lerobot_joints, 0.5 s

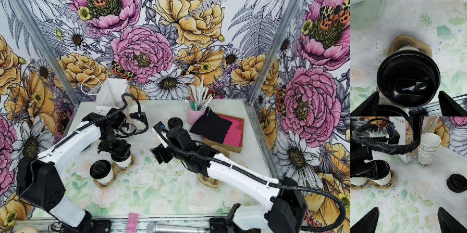R joints 49 74 59 -19 4 2, 269 -4 240, 58 59 -56, 71 -71 0, 83. L joints -21 93 79 -71 0 0, 285 194 146, 6 -2 -100, -36 -93 0, 83. Camera -135 -59 896, 64 -1 -77, -2 -100 0
{"right_j1.pos": 49.4, "right_j2.pos": 74.5, "right_j3.pos": 58.8, "right_j4.pos": -18.7, "right_j5.pos": 3.7, "right_j6.pos": 2.4, "right_grip.pos": 88, "left_j1.pos": -21.3, "left_j2.pos": 93.4, "left_j3.pos": 78.7, "left_j4.pos": -71.4, "left_j5.pos": -0.3, "left_j6.pos": -0.4, "left_grip.pos": 88}

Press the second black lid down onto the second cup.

{"right_j1.pos": 49.4, "right_j2.pos": 74.5, "right_j3.pos": 58.8, "right_j4.pos": -18.7, "right_j5.pos": 3.7, "right_j6.pos": 2.4, "right_grip.pos": 89, "left_j1.pos": -21.3, "left_j2.pos": 94.3, "left_j3.pos": 76.3, "left_j4.pos": -70.0, "left_j5.pos": -0.2, "left_j6.pos": -0.2, "left_grip.pos": 87}
